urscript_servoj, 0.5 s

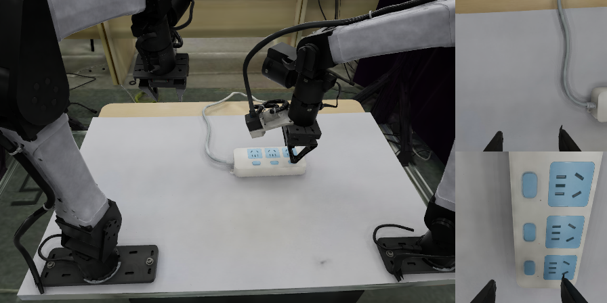R joints 44 102 73 -59 -3 -46, 229 -73 69, -1 8 -100, 100 1 -1, 52. L joints -23 88 80 -68 -4 -19, 296 196 172, 25 -3 -97, -5 -100 2, 45. Camera -286 95 562, 72 -3 -69, -4 -100 1
servoj([0.7719, 1.7803, 1.2781, -1.0255, -0.0537, -0.8028]) # right
rq_move(109) # right
servoj([-0.4059, 1.5331, 1.3933, -1.1952, -0.0646, -0.3402]) # left
rq_move(130) # left

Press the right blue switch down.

servoj([0.7859, 1.7897, 1.3130, -1.0696, 0.0174, -0.7577]) # right
rq_move(255) # right
servoj([-0.3832, 1.4108, 1.3834, -1.2605, -0.1070, -0.3431]) # left
rq_move(128) # left
